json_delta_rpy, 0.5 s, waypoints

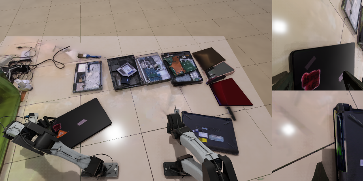R 242 -231 51, 50 -25 -83, -18 -97 18, 0. L 264 571 56, 65 -35 -68, 38 -62 69, 86. Camera -99 30 948, 57 -1 -82, -1 -100 0

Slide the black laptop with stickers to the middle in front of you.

{"right": {"position": {"x": -0.2, "y": 0.0, "z": -0.2}, "rotation": {"roll": 0.1, "pitch": 0.0, "yaw": 0.0}}, "left": {"position": {"x": -0.5, "y": 8.8, "z": -4.6}, "rotation": {"roll": -3.3, "pitch": -0.2, "yaw": 0.5}, "grip": 0.93}}
